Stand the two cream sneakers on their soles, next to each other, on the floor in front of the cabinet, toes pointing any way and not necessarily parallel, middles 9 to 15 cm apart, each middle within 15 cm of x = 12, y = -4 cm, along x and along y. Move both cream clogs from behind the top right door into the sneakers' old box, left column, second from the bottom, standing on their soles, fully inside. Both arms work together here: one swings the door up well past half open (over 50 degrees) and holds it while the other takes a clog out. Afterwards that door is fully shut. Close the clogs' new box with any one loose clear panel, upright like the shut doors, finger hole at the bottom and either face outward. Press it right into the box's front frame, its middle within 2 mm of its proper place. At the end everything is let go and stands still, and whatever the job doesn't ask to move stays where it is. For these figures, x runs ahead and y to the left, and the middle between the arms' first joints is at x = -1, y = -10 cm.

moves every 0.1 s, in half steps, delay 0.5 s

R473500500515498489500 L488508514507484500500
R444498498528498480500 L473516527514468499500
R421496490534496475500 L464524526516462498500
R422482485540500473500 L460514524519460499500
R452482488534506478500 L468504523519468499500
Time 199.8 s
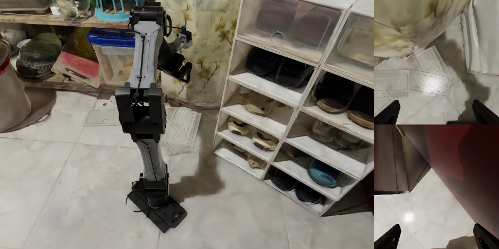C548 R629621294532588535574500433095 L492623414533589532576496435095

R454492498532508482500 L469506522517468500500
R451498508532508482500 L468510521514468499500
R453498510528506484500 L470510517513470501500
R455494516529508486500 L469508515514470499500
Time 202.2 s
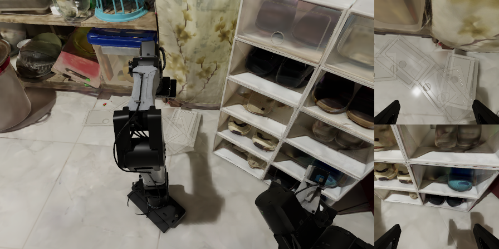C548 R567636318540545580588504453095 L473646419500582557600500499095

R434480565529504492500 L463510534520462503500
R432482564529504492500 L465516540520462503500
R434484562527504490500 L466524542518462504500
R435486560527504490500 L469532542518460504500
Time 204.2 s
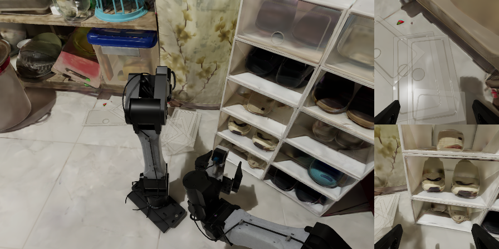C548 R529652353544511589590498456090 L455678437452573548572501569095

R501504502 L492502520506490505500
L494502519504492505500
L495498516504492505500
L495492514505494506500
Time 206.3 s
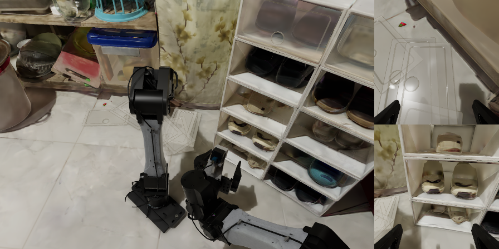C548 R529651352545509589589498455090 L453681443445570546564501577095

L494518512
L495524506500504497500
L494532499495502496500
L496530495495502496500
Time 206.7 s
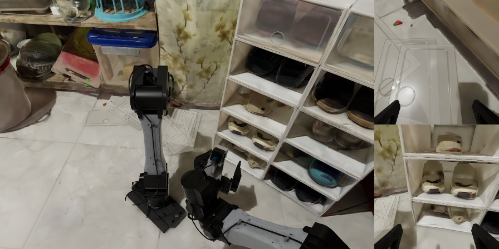C548 R529651353545509589589498455090 L449688446443569545563502577095

L496520495495502496500
L495510496
L496510495498502497495
L496510495498502497495
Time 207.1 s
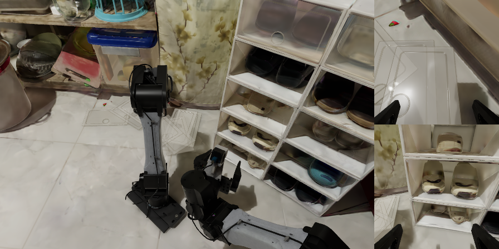C548 R529651353545509589589498455090 L448690448443568546564500577095

L496510495498502497490
L498510494498502497490
L501510494498504497490
L504510495496504498490
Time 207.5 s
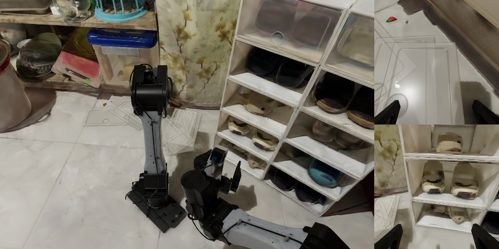C548 R529651353545509589589498455090 L448692448443569546563501577094

L504510495496502498490
L505510494496502498490
L505510494498502497490
L505510494496502498490
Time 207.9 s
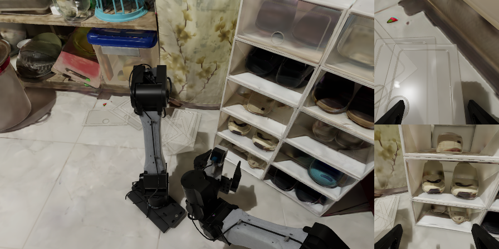C548 R529651353545509589589498455090 L447692448443569546563500577081

L504508492496500498495
L504508492496500498495
L504502492496500498495
L505494489496500498505
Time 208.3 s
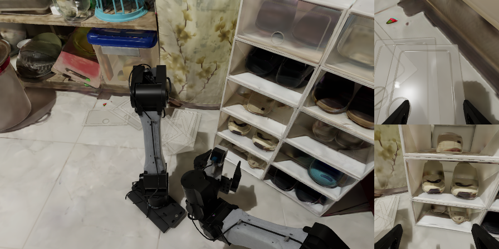C548 R529651353545509589589498455090 L447692448444568546564501577070

L505488489
L503480488
L503480488
L503482490
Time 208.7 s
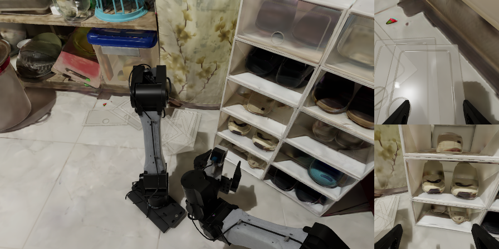C548 R529651353545509589589498455090 L447692448444568546564501577069

L501482494
L501482494
L501482494
L501480494
L500482497
L500484503
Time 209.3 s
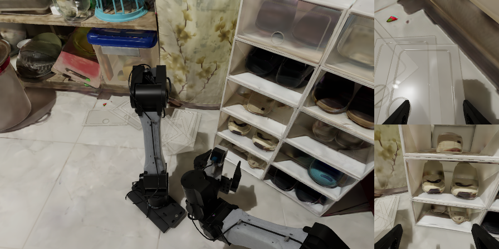C548 R529651353545509589589498455090 L447692447444570545565502576069

L497484507
L496486508507498503500
L494486509507498503500
L494486509507498503500
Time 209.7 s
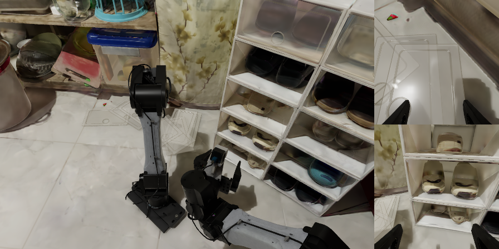C548 R529651353545509589589498455090 L447692446446571544565502576069

L497486510505500504500
L497488510
L496490508
L495490506
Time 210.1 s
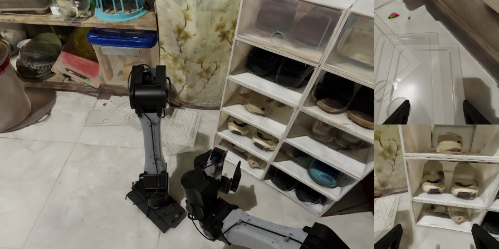C548 R529651353545509589589498455090 L448692446446572544565502576069

L496492505
L496494505
L497496502
hold
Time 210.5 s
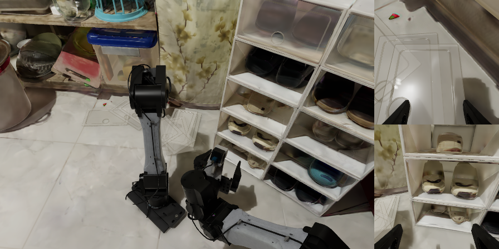C548 R529651353545509589589498455090 L448691446446572544565502576069

hold
hold
L503498480502500499500
L505496459
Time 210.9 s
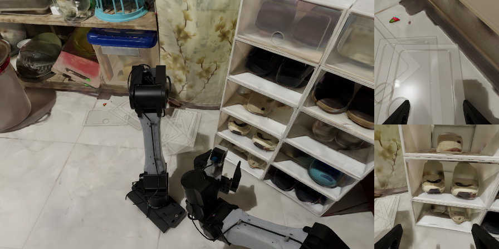C548 R529651353545509589589498455090 L447690447445570545564501577069

L507496438
L507498431
L506506444
L506512454
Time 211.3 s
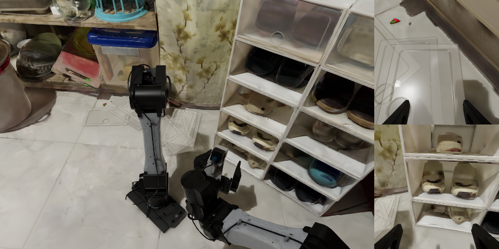C548 R529651353545509589589498455090 L447690447445570545564501576069

L506518474
L507522485
L505518494500500500516
L504516495499500498516
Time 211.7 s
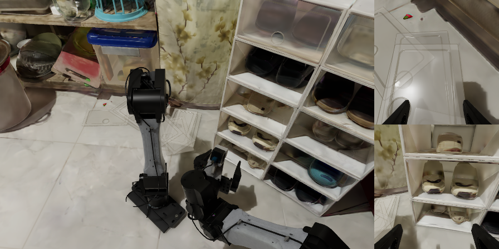C548 R529651353545509589589498455090 L447689437445570546564501576069

L504518492496498498511
L505522486493500497500
L506516481490500497500
L506508478488500497500
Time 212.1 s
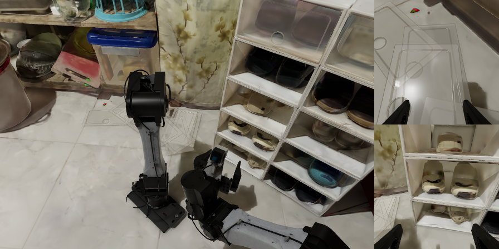C548 R529651353545509589589498455090 L448690433445569546564501576071

L510504473481500491500
L515498469477502485500
L518498474470502472500
L523506474463502460500
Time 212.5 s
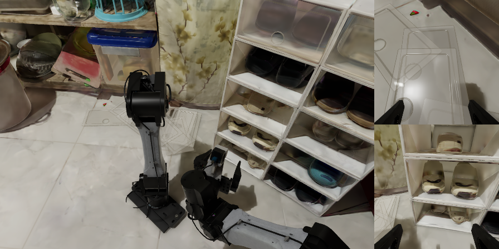C548 R529651353545509589589498455090 L448689434444569547564500577084

L522512472459502453500
L520520463455500451500
L524526458452500451506
L526534457448502449506
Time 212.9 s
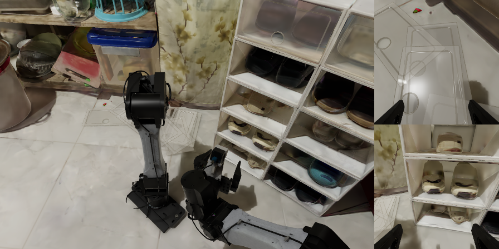C548 R529651353545509589589498455090 L448687432446572543565503576084

L527536456445502448505
L528534453445500448500
L532528452447502447500
L532524449447502447500
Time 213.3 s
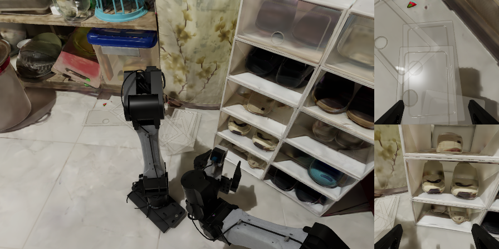C548 R529651353545509589589498455090 L449682433458583536566500575085

L527524456456502456500
L523526464464500464500
L521526468470500472500
L515524477476498478500
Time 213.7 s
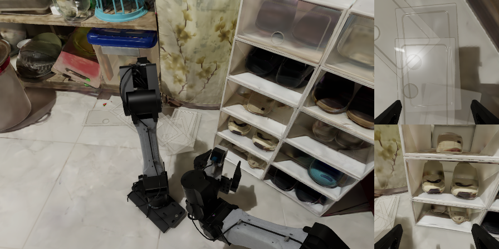C548 R529651353545509589589498455090 L449681434475594521565500576090

L511522485480498480500
L508522487480498480500
L511522485482498481500
L512526479483498483500
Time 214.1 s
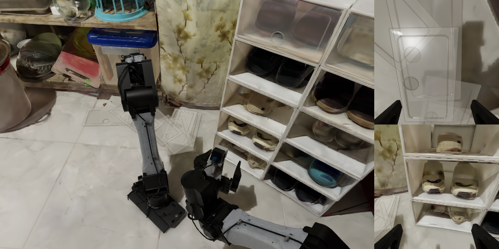C548 R529651353545509589589498455090 L449681433489599509566500575090

L516526474482498486500
L516526474483498487500
L515526477485498486500
L514526478486498488500
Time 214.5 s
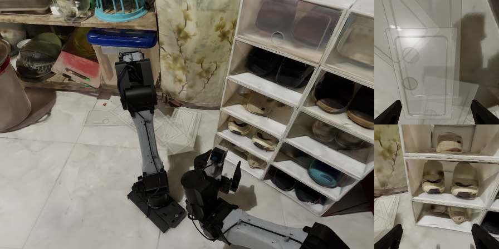C548 R529651353545509589589498455090 L448680435493600507566500575090

L512522482487498489500
L508512487493498493500
L504504492496498495500
hold
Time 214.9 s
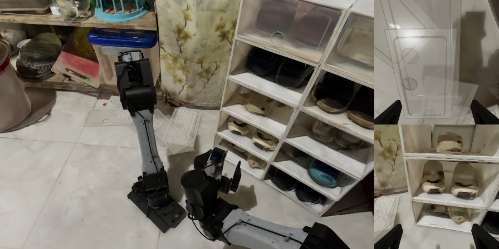C548 R529651353545509589589498455090 L448681434494600505566500575090

hold
hold
hold
hold
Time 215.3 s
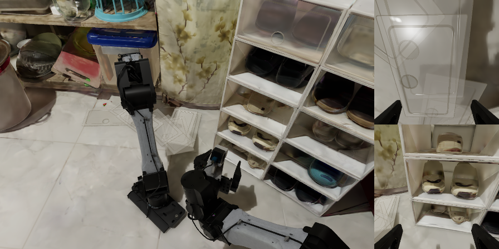C548 R529651353545509589589498455090 L450684432499600499565501576090

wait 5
L498512511503500500495
L497526520507498500495
L497526517507498500500
L498538511504498499492
L500546503499498498494
L500546500496498498495
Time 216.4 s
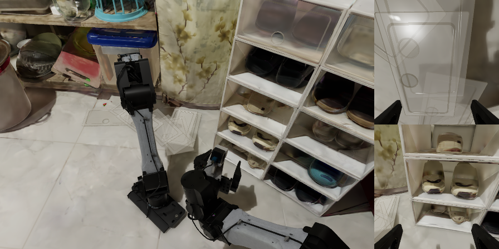C548 R529651353545509589589498455090 L450684431500600499565501576090

L500544497
L501540494
L501536492
L501536492
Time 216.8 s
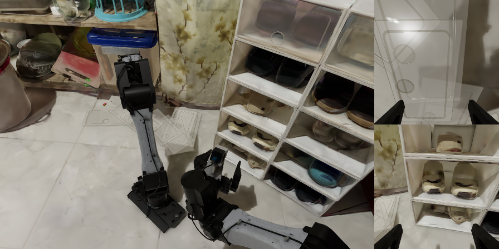C548 R529651353545509589589498455090 L449685434499600503565498576082

L502536489496500498500
L503538488493500497500
L503532488493500497500
L503526490
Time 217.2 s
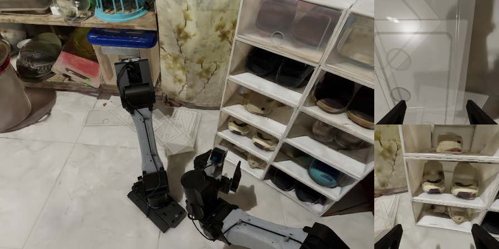C548 R529651353545509589589498455090 L449689434499600502565499576079

L503520490
L503518490496500498494
L501520492496500498494
L503520490496500498489
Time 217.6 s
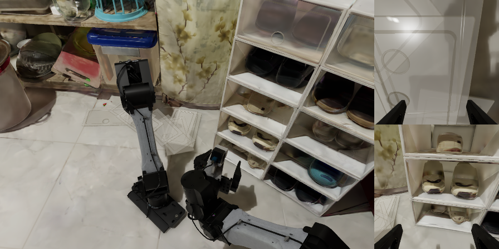C548 R529651353545509589589498455090 L449692433500600502565499576079

L503518493496500498489
L504514495497500500489
L505514496497500500490
L504514495497500500493
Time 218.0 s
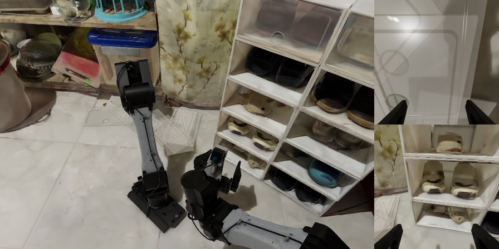C548 R529651353545509589589498455090 L449693433500600501565499576075

L504514492
L503514490
L503514490
L503514490
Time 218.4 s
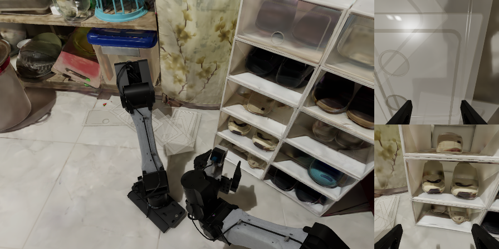C548 R529651353545509589589498455090 L449693433500600501564499577062

L503514490
L503514490
L503514490
L503514490
L503514490
L503514490
L503514490
L503514490
L503514490
L503514490
L503514490
L503514490
L503514490
L501506487
L501498484494500499500
L498490484494500499500
L497484485
L496484491497500500516
L494484492497500500516
L495484494498500501526
L497484500501500502516
L498488504501502502510
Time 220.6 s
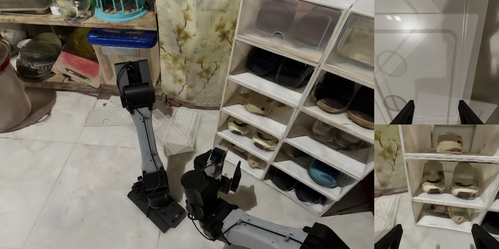C548 R529651353545509589589498455090 L450693433501600502564498576058

L498494504
L498498504
L498504504
L498510501
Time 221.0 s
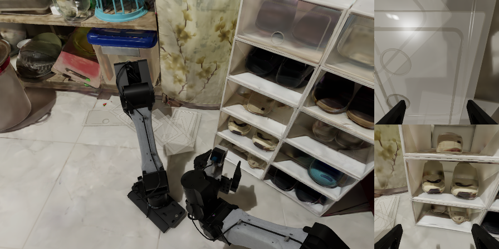C548 R529651353545509589589498455090 L449693432501600500564499577084

L500512497
L500510497
L500510497
L500510497
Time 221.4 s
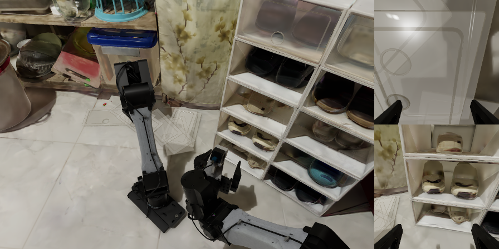C548 R529651353545509589589498455090 L449693432501600500564499577089

L500510497
L499510498498502501494
L500510497498502501494
L500510497498502501489
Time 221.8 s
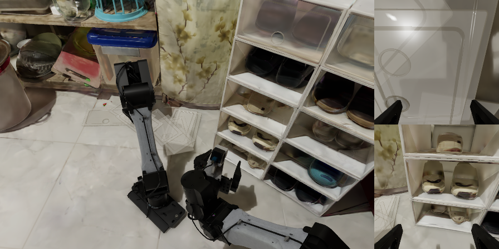C548 R529651353545509589589498455090 L449694432501600500564499577089

L499510496498502501489
L499510496498502501489
L499510496497502500489
L499510496497500500489
L501510494497500500489
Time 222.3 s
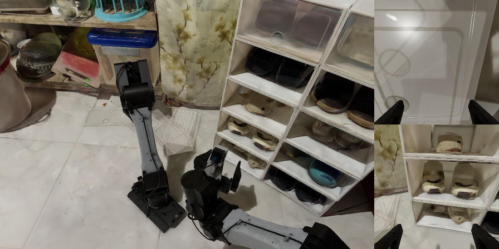C548 R529651353545509589589498455090 L449693432501600501564499577083

L501510494497500500494
L499510496497500500494
L501510494497500500494
L501510494497500500504
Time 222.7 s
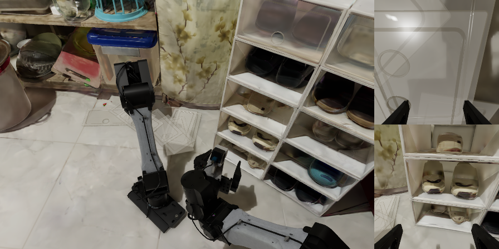C548 R529651353545509589589498455090 L449693433501600501564498577070

L499510496
L501510494
L501510494
L501510494
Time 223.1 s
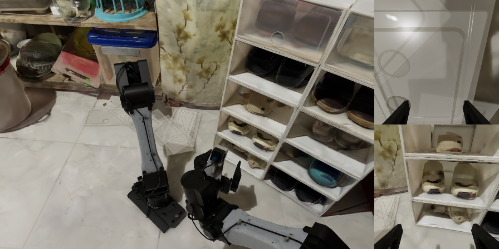C548 R529651353545509589589498455090 L449693433501600501564498577069

L501510494
L499510496
L501510494
L501510494
L501510494
L501510494
L501510494
R493496493495490486500 L502496489494500499500
R487492485493482473500 L503482483492500499500
R485496476490476465500 L504464482492500499500
R482486471490474465500 L503446483492500499500
R476478470492472469500 L504426485494500499500
R476474470494472467500 L501410494
R478478469494472467500 L509404491504502502500
R479482468493472466500 L515400484508502504500
R481482467494472465500 L527402466510504503500
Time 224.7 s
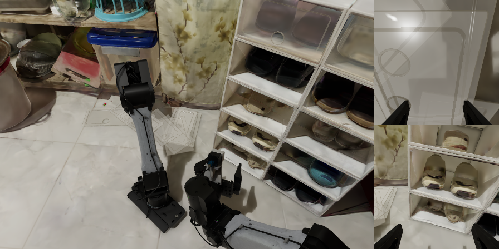C548 R529655350540510591591482462090 L449693432501600500564499577070

R481480467497472465500 L535404453511504505500
R481480464499472464500 L545414440505504504500
R481480464500470463500 L547422439504504502500
R482480461502470462500 L544426438504504502500
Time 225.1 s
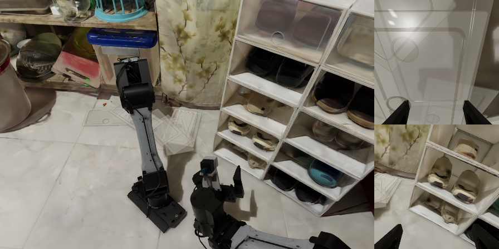C548 R527655345531510595589463475090 L450688430503600495564502577070

R481478460505470462500 L542426435
R482476458506470461500 L544426434505502504500
R483476456506470461500 L545426436504502505500
R486474456508470460500 L544428434
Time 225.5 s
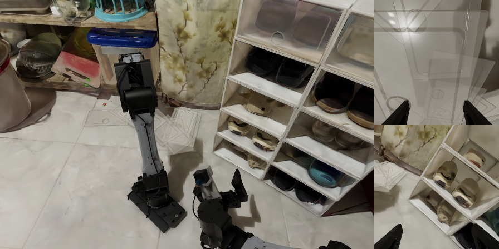C548 R526655340521510597582444488090 L455679423502600497566501575070

R487474455509470461500 L542430432502502503500
R489476454511470460494 L540432429
R489478451512470459494 L540434426502500503500
R489478451515470459489 L542436425501502504500
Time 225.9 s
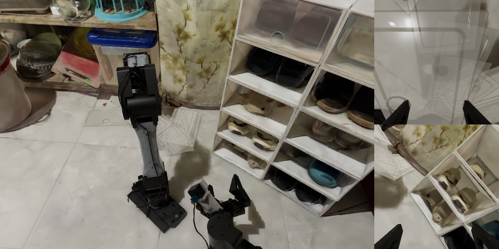C548 R525656333510509599568427500090 L462673413502600497568501573070

R489476451518470460492 L543440422501504504500
R491476450519470462489 L546444420501510504500
R492476449519470462493 L547450414502512503500
R492476449520472463489 L550456412502516503500
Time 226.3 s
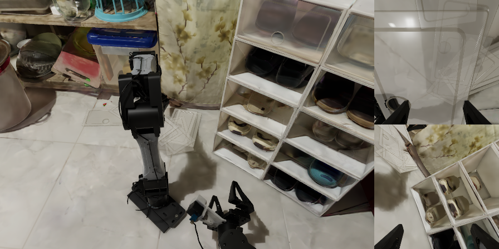C548 R526656326499508600549413508086 L469666404501600497570501571070

R494476450520472463493 L550460412502518503500
R492478461517478473500 L537466431502512503500
R496482464514480478493 L535470433502514503500
R499484464512482482493 L538474430502516503500
